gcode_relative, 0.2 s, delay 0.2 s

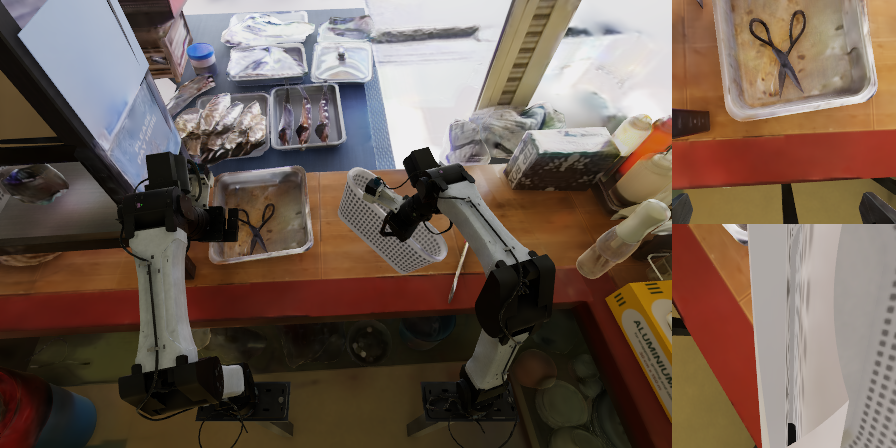R 347 -73 184, 7 49 -87, 83 -52 -22, 3. L 287 301 294, 46 0 -89, 0 -100 0, 95. Camera -130 33 923, 56 1 -83, 0 -100 -1

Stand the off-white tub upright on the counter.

T1 G91 G1 X-11.6 Y-0.9 Z-8.3 A-3.8 B-3.2 C6.3 S0.0
T2 G91 G1 X19.3 Y-1.2 Z-19.2 A-0.3 B2.2 C0.9 S94.6
